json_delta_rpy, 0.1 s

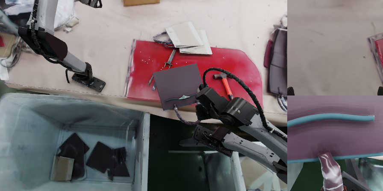R 72 -236 117, 21 18 -96, 59 -81 -2, 15. L 281 432 275, 46 0 -89, 1 -100 1, 93. Camera -188 -77 826, 28 15 -95, 44 -90 -1

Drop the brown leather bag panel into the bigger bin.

{"right": {"position": {"x": -20.4, "y": 17.3, "z": 0.7}, "rotation": {"roll": 0.5, "pitch": -0.2, "yaw": 3.5}, "grip": 0.00}}
